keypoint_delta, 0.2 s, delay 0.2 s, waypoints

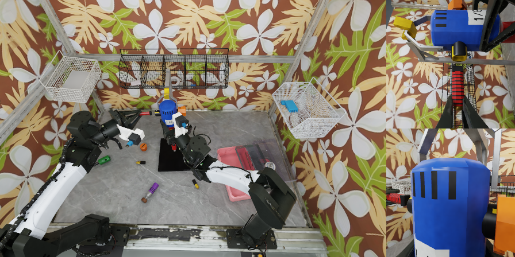R -94 519 482, -54 -28 80, 83 1 56, 62. L -202 479 469, 73 2 68, 1 100 -4, 13. Camera 871, 0 77 64, 100 0 0

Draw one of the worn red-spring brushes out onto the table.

R500500500508500505488499493 L507524501507518485506528494
